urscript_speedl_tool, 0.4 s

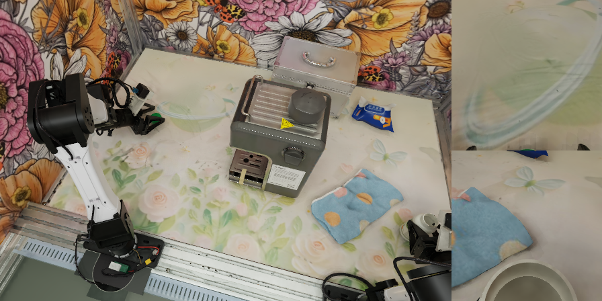R 500 706 231, 3 39 92, 100 -5 -1, 51. L -223 744 615, 73 46 51, 58 0 -82, 66. Camera 771, 1 84 54, 100 -1 0

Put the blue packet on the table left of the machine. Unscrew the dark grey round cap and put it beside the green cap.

speedl(in_tool([0.002, 0.001, 0.001, -0.01, 0.00, 0.01]), a=5) # right
rq_move(0) # right
speedl(in_tool([0.039, 0.002, -0.018, 0.00, 0.00, 0.00]), a=5) # left
rq_move(73) # left
